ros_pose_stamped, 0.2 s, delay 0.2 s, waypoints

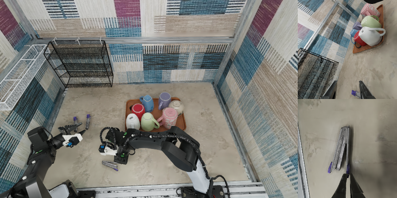R 166 103 34, -12 36 -92, 98 -11 -17, 6. L 287 278 175, 70 -69 -20, -50 -26 -83, 39. Camera -123 -58 883, 64 -1 -77, -3 -100 -2
right_pose: {position: {x: 0.1659, y: 0.1033, z: 0.0338}, orientation: {x: -0.743, y: -0.640, z: -0.076, w: 0.180}}
right_gripper: {position: 0.0061}
left_pose: {position: {x: 0.2874, y: 0.2779, z: 0.1751}, orientation: {x: -0.485, y: 0.602, z: -0.630, w: 0.070}}
left_gripper: {position: 0.0390}

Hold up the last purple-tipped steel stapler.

right_pose: {position: {x: 0.1923, y: 0.0853, z: 0.0731}, orientation: {x: -0.754, y: -0.612, z: -0.051, w: 0.234}}
right_gripper: {position: 0.0000}
left_pose: {position: {x: 0.2742, y: 0.2487, z: 0.1795}, orientation: {x: -0.448, y: 0.626, z: -0.637, w: 0.052}}
left_gripper: {position: 0.0398}
